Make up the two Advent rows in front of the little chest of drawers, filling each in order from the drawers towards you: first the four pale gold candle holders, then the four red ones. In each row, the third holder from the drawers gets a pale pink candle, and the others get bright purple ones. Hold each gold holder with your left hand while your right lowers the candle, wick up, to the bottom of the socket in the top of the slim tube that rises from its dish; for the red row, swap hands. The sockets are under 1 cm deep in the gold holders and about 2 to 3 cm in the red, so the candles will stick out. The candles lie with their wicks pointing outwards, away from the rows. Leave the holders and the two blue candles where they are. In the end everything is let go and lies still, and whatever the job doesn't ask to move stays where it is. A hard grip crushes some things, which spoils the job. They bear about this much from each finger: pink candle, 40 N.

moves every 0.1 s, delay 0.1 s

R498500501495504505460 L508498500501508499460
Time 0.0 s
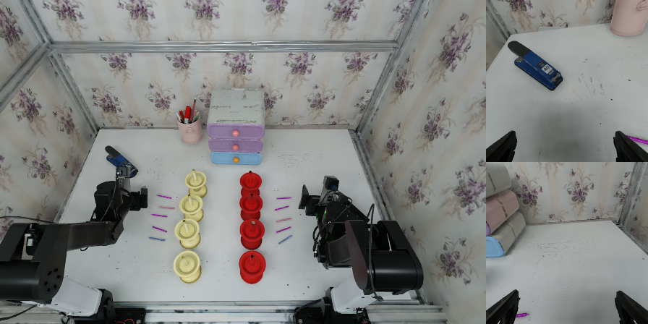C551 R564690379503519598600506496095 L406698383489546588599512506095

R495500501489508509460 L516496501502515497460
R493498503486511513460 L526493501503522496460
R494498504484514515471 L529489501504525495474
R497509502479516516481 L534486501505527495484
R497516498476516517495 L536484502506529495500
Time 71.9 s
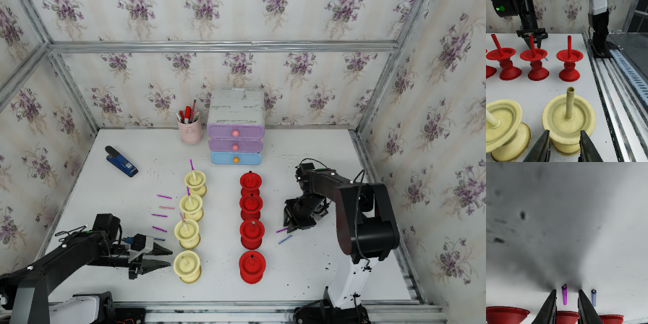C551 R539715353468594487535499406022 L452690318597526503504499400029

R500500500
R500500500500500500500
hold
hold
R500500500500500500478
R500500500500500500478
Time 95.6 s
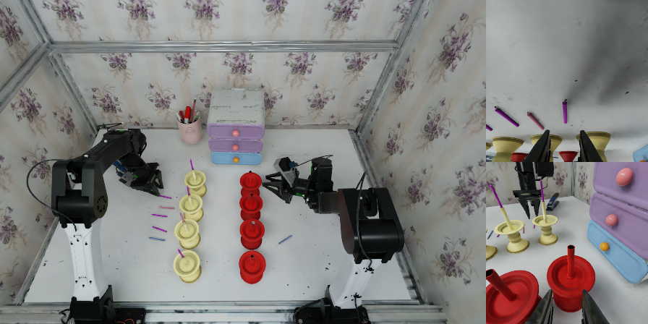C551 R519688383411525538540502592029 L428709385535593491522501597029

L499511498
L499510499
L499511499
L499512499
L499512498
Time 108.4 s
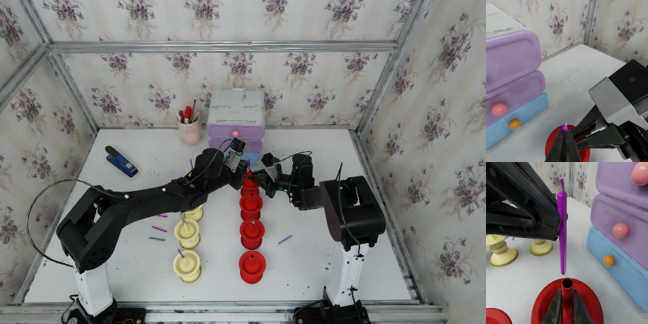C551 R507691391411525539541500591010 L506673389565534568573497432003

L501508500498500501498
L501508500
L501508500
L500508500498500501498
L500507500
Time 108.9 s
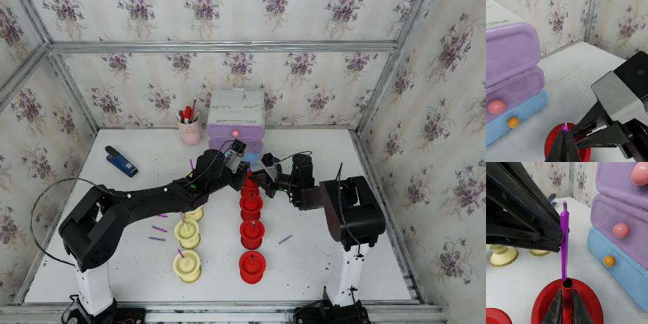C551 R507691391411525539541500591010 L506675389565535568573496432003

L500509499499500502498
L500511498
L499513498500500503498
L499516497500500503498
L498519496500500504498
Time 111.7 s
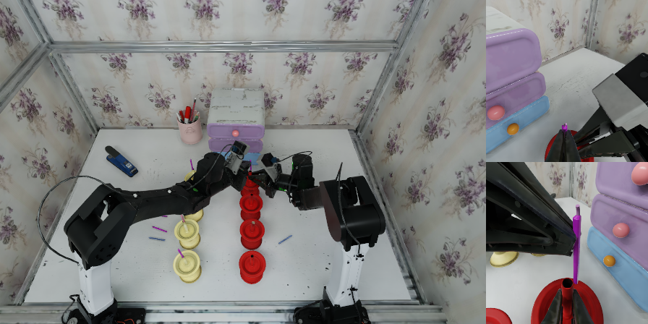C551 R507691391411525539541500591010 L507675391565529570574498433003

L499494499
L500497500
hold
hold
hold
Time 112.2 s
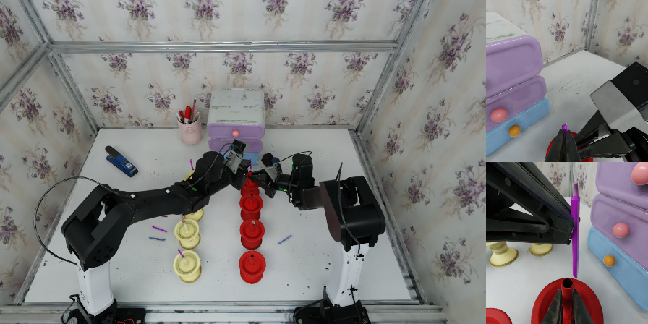C551 R507691391411525539541500591010 L507673391565528571574498433003

L499502497496500502498
L497502495491501504498
L497502495492501504498
L498500496494501502498
L499504496496501501498
L500507497496500500498
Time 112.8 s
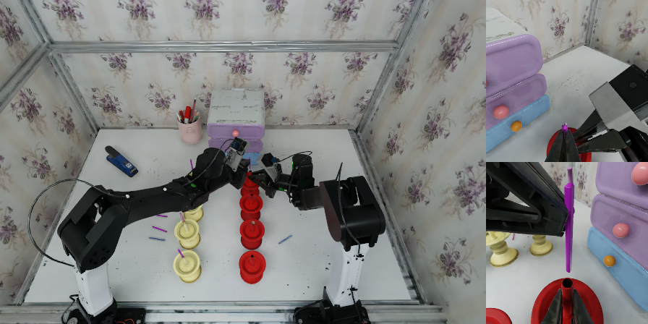C551 R507691391411525539541500591010 L506672390564534569574498433003

L500505498497500500498
L500504498
L500503499
L500502499
hold
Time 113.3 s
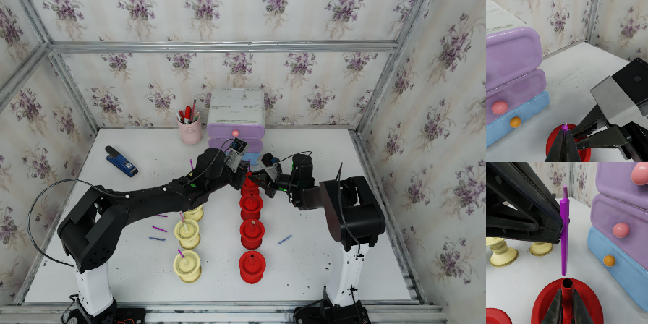C551 R507691391411525539541500591010 L506673389563535569574497433003

hold
hold
L501501500499500499498
L500501501498499499498
hold
hold
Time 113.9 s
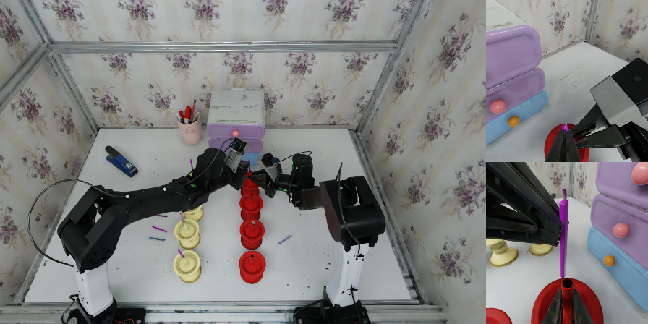C551 R507691391411525539541500591010 L506674389564536568574495433003

L501502501
L501502501
L501504502
L501505502499500501498
L501506502
L501508502
L501510502
L502511502
L502513501498500502498
L502514502
L501517501
L501519501500500503498
L501521500501500504498
L500524500502499504498
L500527499502500505498
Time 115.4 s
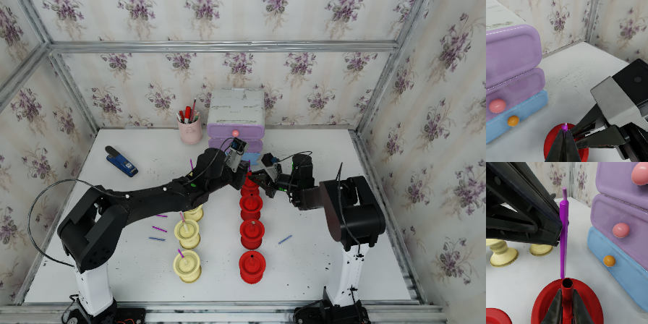C551 R507691391411525539541500591010 L506673389564535568574495433003

L499530498502499506498
L498530500501499505498
L498528501501499504498
L498531501500499504498
L498533501499499505498
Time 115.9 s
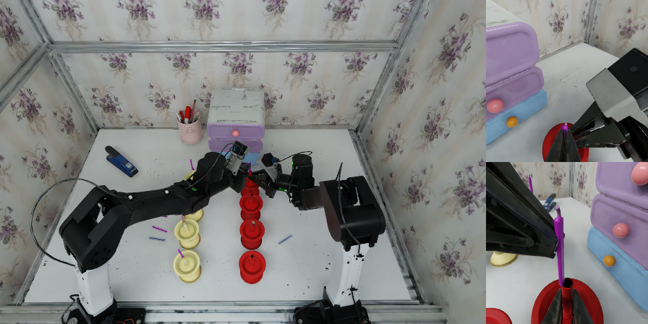C551 R507691391411525539541500591010 L507675389564533569574497433003

L498536500498499505498
L497538499497499506498
L497541499497499506498
L497543498496499507498
L496545498495499507498
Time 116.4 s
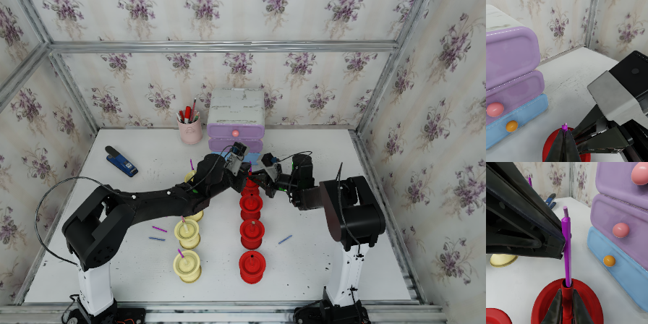C551 R507691391411525539541501591010 L507675389565529570574498433003

L495548497494499508498
L500500500500500500498
hold
hold
hold
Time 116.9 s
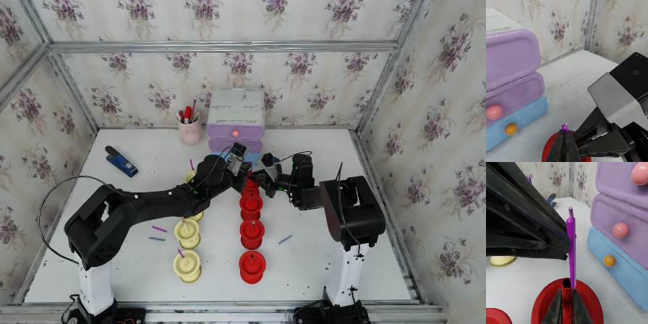C551 R507691391411525539541501591010 L508675390565527571574498433003

L499500500500500500498
L499498500
L499495500
L499493499501500499498
L499493499
L499493500
L499494500
L500495500
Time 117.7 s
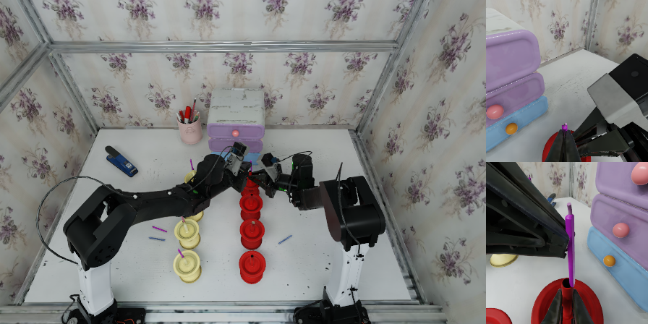C551 R507691391411525539541501591010 L507674390565528571574498433003

L500495499
L500495499
L500495500
L500496500
L500497500
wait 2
L499499499499500502498
R500500499 L499499499498501505498
L498500498496501508498
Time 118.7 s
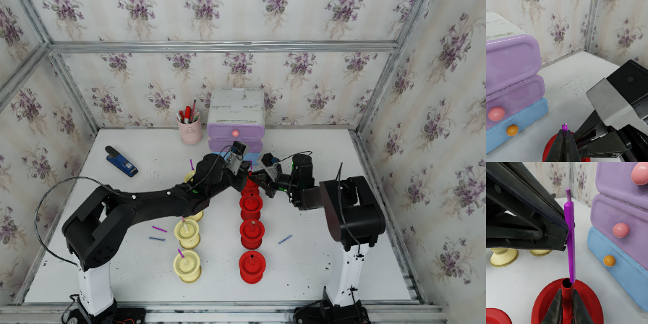C551 R507691391411525539541501591010 L507673390565527571574498433003

L498501498495502509498
L499503498496502508498
L499506497497501506498
L500509498498501505498
L499507499498501504498
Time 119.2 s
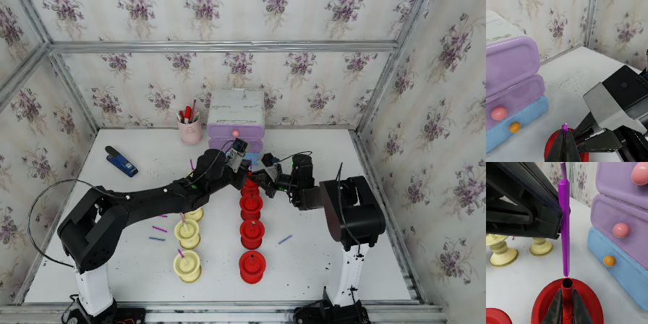C551 R507691391411525539541500591010 L507672389564532569574499432003

L499506500499501504498
L500504500
hold
hold
hold
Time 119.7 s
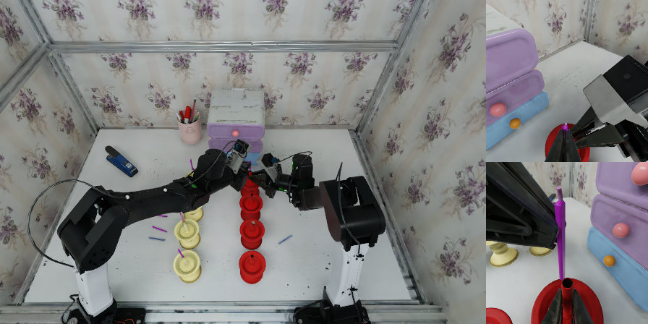C551 R507691390411525539541500591010 L507673389564535568573501431003

hold
hold
L500501501502500502498
L500502501503501505498
L500502502503501505498
L499502502502501503498
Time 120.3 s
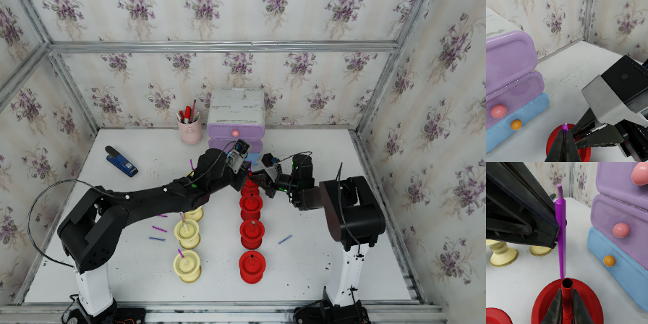C551 R507691390411525539541500591010 L507673389564536568572504431003

L499505502
L499508501
L500509501499499502498
L500511501
L500512501
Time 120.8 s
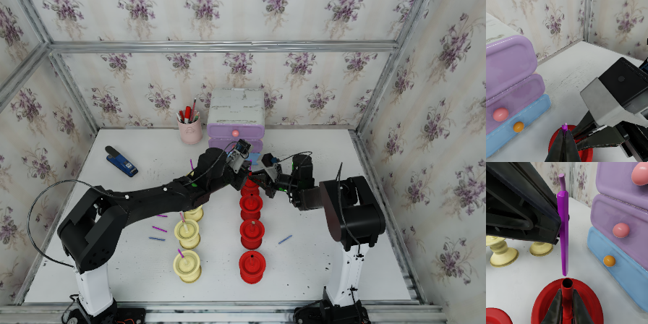C551 R507691390411525539541500591010 L507672389564535568571506430003

L499513501
L499515502498499502498
L500516502497500502498
L500518502497500502498
L500519501497500503498
L500521501497499502498
L499524501496499500498
L498526501496499499498
L498527500495500498498
L496529500495499498498
L495529500494499497498
L495529501495499498498
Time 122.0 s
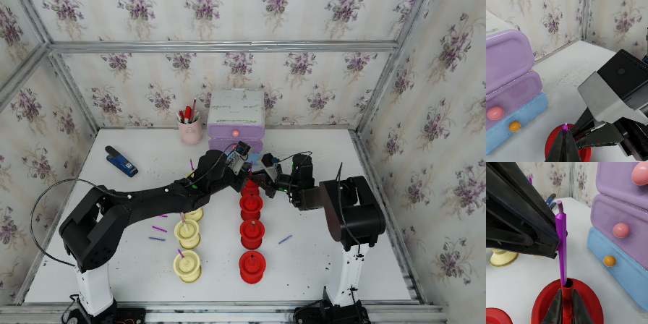C551 R507691390411525539541500591010 L508674388565535567571504429003

L495529502496499499498
L496530502496498500498
L495533501495498501498
L495535501495498502498
L494538500494498502498
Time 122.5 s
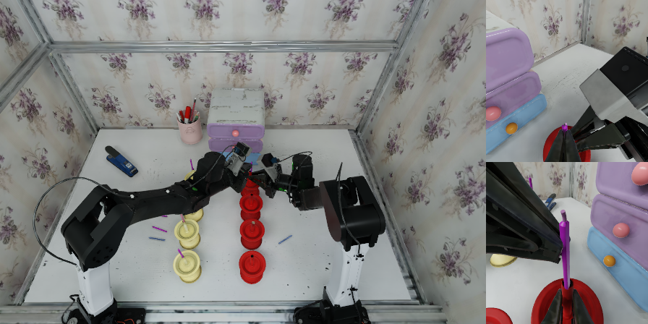C551 R507691390411525539541500591010 L508675389567531568571502429003

L494540500494498503498
L493542499493498504498
L500500500500500500498
L500500500
hold
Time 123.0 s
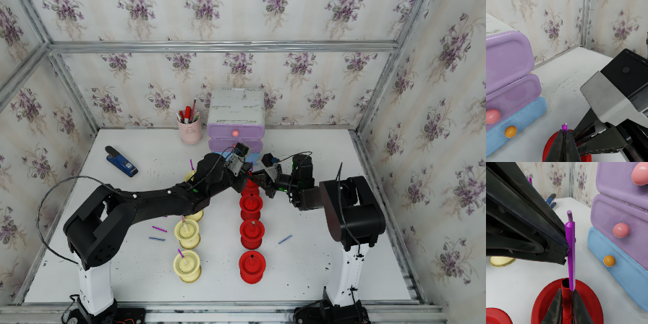C551 R507691390411525539541500591010 L508675389567529568571502429003

hold
L499502500
hold
L499499500500500499498
L499497500
L499495500
L498493499501500499498
L498493500
L498493500
L498493500
L498493500
L498493500
L498494500
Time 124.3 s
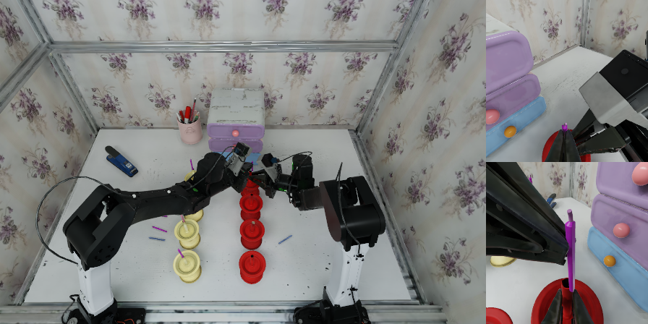C551 R507691390411525539540500591010 L508675389567530568570502429003

L498496500
hold
L499502501
L499502501
L499502501
L499502500
L500502500
L500502500
L500502500
L500502500
L500502500
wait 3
L500502500
L500502500
L500502500
L500502500
L500503500
L498503498496498502498
L496502497492497504498
L496502497492497504498
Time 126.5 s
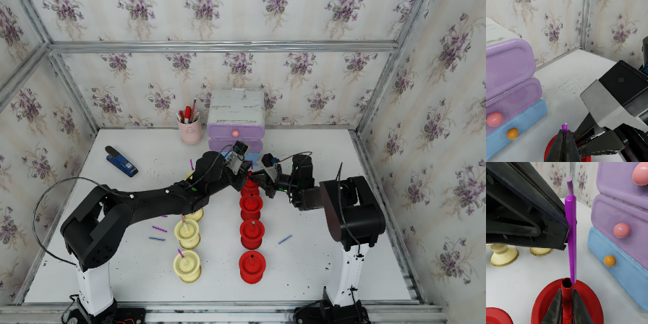C551 R507691390411525539540500591010 L508674389567531568571502429003

L497497498494497502498
L498493499497497500498
L499493500498498500498
L500493500
L500493500
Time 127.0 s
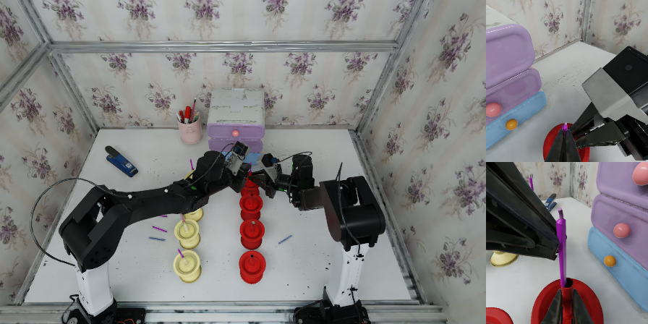C551 R507691390411525539540500591010 L507675388566534567571500430003

L500493500
L500493500
L501493500
L501494500
L502495500
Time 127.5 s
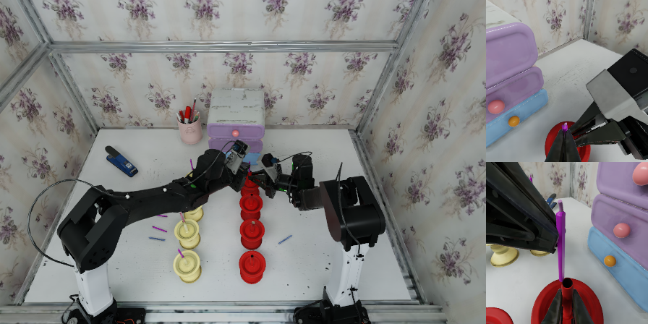C551 R507691390411525539540500592010 L506674388564536567572500431003

L501497500
L501498501
L501498501
L501498500
L501498500
L501498501
L501498501
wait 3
